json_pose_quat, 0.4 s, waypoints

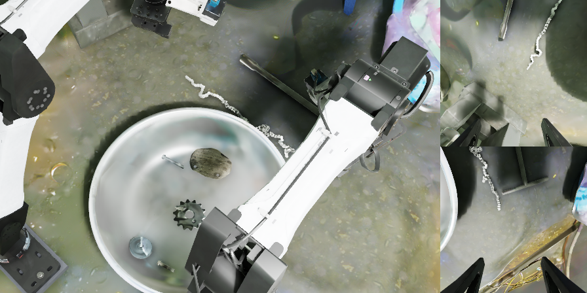R 477 -183 204, 29 -1 -96, 92 -29 28, 75. L 476 224 206, 30 3 -95, -90 -32 -29, 75. Camera 69 -255 911, 33 30 -89, 66 -75 0
{"right": {"position": [0.477, -0.183, 0.204], "rotation": [0.090, 0.794, 0.590, 0.114], "gripper": 0.075}, "left": {"position": [0.476, 0.224, 0.206], "rotation": [0.101, -0.805, 0.574, -0.112], "gripper": 0.075}}

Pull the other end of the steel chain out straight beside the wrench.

{"right": {"position": [0.478, -0.181, 0.206], "rotation": [0.088, 0.793, 0.591, 0.120], "gripper": 0.076}, "left": {"position": [0.476, 0.223, 0.206], "rotation": [0.100, -0.805, 0.574, -0.113], "gripper": 0.076}}
